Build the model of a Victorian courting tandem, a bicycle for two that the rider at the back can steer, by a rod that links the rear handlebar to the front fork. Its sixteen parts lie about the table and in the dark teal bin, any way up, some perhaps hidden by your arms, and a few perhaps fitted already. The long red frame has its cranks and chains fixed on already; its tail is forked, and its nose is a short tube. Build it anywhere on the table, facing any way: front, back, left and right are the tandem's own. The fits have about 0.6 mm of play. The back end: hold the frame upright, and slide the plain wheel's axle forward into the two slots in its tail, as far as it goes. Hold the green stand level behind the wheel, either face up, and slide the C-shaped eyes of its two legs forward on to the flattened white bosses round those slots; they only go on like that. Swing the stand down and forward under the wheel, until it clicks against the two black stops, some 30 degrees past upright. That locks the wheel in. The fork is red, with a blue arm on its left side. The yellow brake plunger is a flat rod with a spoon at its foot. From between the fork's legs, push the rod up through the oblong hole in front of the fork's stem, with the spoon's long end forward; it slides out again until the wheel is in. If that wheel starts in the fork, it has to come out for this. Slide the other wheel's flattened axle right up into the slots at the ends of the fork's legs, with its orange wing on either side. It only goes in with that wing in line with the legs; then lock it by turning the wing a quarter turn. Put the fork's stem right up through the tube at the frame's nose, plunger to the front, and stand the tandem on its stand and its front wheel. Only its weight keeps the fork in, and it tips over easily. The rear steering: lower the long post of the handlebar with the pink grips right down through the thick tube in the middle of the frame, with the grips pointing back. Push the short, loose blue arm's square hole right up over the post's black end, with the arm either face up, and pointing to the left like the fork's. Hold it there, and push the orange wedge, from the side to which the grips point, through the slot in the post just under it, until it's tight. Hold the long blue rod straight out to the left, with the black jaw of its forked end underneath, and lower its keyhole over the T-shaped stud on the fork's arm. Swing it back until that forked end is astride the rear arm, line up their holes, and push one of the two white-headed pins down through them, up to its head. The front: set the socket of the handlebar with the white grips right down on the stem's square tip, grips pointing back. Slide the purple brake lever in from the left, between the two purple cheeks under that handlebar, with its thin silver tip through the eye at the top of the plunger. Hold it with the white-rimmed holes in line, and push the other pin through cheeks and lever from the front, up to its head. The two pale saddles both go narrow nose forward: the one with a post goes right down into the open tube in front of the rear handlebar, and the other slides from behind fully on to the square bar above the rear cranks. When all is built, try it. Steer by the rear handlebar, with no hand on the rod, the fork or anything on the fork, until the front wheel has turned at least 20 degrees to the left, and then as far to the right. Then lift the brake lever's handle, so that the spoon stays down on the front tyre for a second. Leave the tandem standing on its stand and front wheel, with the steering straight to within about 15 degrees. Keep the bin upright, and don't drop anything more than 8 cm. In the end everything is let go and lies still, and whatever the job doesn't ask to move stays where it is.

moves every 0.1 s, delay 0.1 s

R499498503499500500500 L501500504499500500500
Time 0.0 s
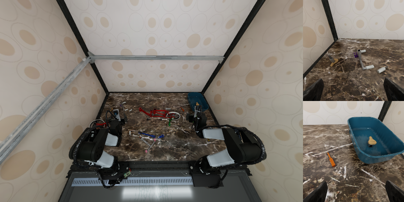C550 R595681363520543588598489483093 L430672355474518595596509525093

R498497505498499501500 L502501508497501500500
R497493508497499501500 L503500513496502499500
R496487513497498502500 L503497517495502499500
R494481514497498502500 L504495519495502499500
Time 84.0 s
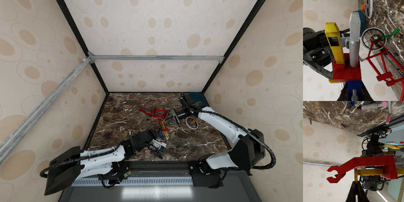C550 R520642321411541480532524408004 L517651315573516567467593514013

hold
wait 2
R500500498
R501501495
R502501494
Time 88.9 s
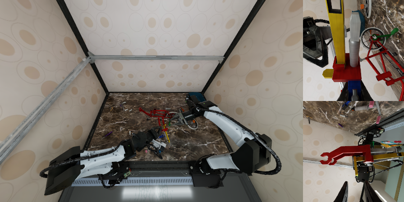C550 R529640317412542479533524409027 L517651316573517567466593514013

hold
R502503504503501499500
R505506508506501498500
R509510514510500496500
R512514518514500494500
R516519522517499492505
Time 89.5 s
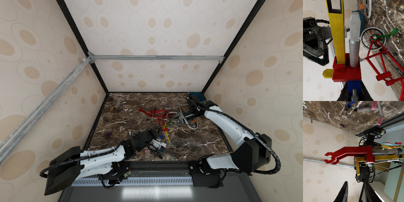C550 R531641320411543482533530410027 L517651316573517567466593514013

R519522523520498490505
R524525526522497487500
R528527527524496485500
R532528527525494484500
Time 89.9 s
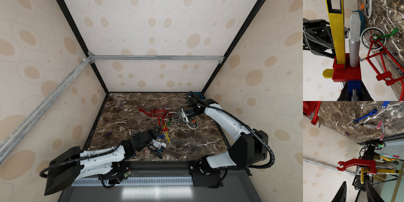C550 R536645327414550488535541416032 L517651316573517567466593514013

R534529526525492482500
R537530525524490481500
R539530523523489480500
R529523515517491484500
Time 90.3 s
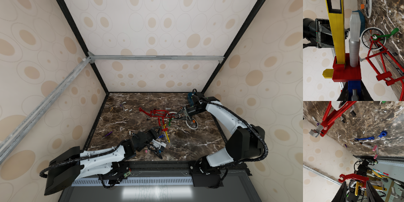C550 R545652335421562497545554429032 L517651316573516567466593514013

R530522513515490484500
R533523513516489483500
R529520512512491486500
R534522511512490484500
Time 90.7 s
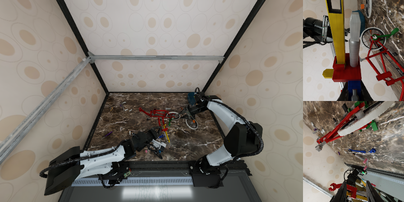C550 R554657340429571501557558442032 L517651316573516567466593514013

R536522511513488483500
R531518509511490485500
R535520508510488484500
R539521507510486482500
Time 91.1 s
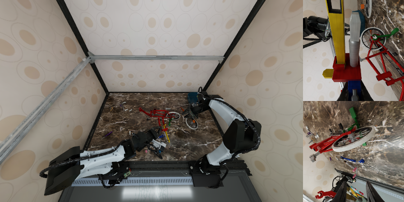C550 R563662345438578504569557456032 L517651316573516567466593514013

R534518506508488484500
R538519504507487483500
R540519502507484482500
R535517502506486485500
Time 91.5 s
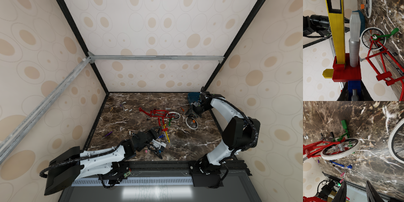C550 R573666348447585505580552469032 L517651316573516567466593514013

R539519500505485484500
R542519498504483483500
R534515498503486485500
R536515497502485485500
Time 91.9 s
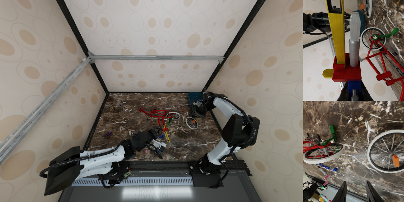C550 R582670349455589505587545481032 L517651316573516567466593514013

R534514495501485486500
R530512495500487488500
R529513493499488488500
R525512492498489489500
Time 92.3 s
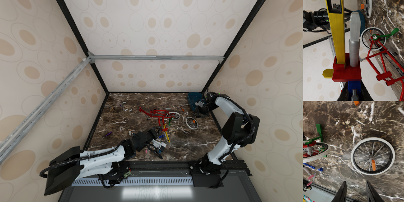C550 R591673349462593503592538494032 L517651316573516567466593514013

R523512493498490490500
R519510493498492491500
R513511493497494493500
R508512494497496494500
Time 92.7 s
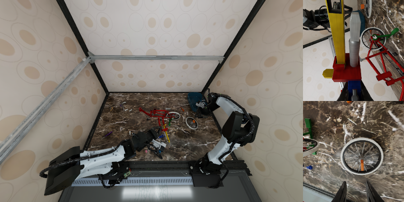C550 R596675349468595501595532503032 L517651316573516567466593514013

R506514494497498495500
R505516494497499495500
R504518493497499495500
R503518492496499495500
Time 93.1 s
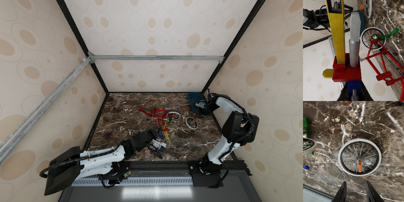C550 R596677349468595501595531504032 L517651316573516567466593514013

R504515493496499496500
R504512494496499496500
R504511493496499496500
R503509493496499496500
